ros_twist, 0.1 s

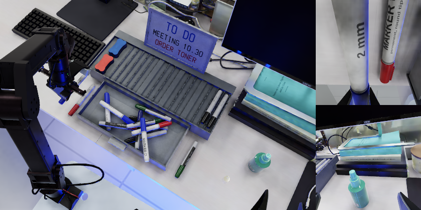R 241 -256 164, 98 19 -8, 18 -97 -17, 88. L 245 450 53, -27 2 -96, -5 -100 0, 15. Camera 25 -26 867, 38 21 -90, 48 -88 0

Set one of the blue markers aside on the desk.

right_twist: {linear: {x: 0.000, y: 0.000, z: 0.000}, angular: {x: 0.00, y: 0.00, z: 0.00}}
right_gripper: {position: 0.088}
left_twist: {linear: {x: -0.001, y: -0.002, z: -0.046}, angular: {x: 0.00, y: 0.00, z: 0.00}}
left_gripper: {position: 0.000}
